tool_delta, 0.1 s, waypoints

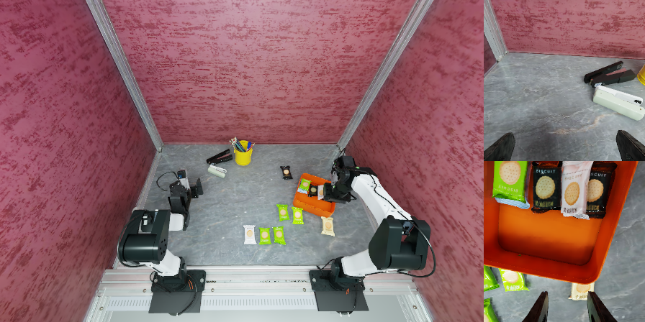R 394 764 425, 2 98 17, 98 2 -20, 35. L -244 778 526, -6 28 96, 100 -5 7, 92. Camera 893, 1 77 64, 100 -1 0

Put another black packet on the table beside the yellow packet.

R542488503498503503499 L500500500500500500501
